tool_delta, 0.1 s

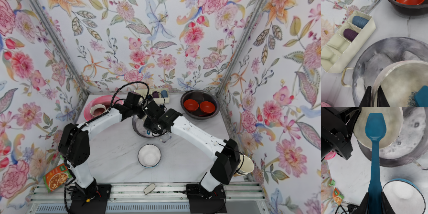R -60 654 401, -38 85 38, 85 48 -22, 19. L -95 699 565, 41 69 60, 63 27 -73, 9. Camera 872, 0 77 64, 100 0 0

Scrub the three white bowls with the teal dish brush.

R504498508501502500481 L500500500500500500491
